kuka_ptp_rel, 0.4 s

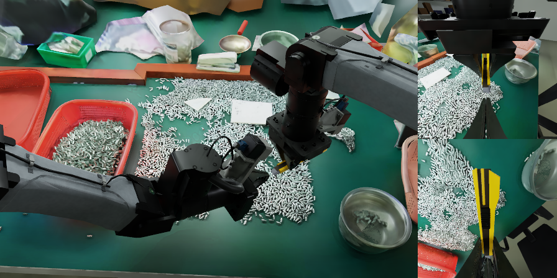R joints 42 121 115 -85 0 98, 299 -128 148, -1 0 -100, -83 -56 1, 18. L joints -63 111 60 32 -6 -2, 263 -76 141, 52 -79 -33, -84 -55 0, 3. Camera -116 -3 687, 65 4 -76, 5 -100 -1

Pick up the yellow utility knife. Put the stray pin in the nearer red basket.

R: GRIP(0.0)
L: PTP_REL {A1 1.15, A2 -6.81, A3 -6.55, A4 -2.55, A5 0.03, A6 -1.07}
L: GRIP(0.0)
